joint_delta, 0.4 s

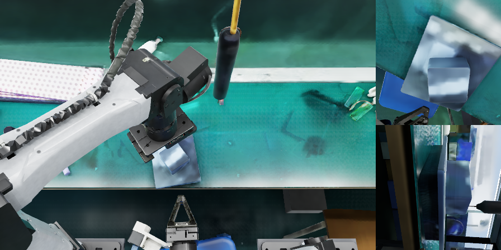R joints 101 139 61 -73 81 60, 118 21 19, 100 5 -8, 8 1 100, 20. L joints -42 95 78 -73 0 -77, 216 52 125, -2 1 -100, 57 -82 -1, 71. Camera 3 -2 720, 40 1 -92, 0 -100 -1

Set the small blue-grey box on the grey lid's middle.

done
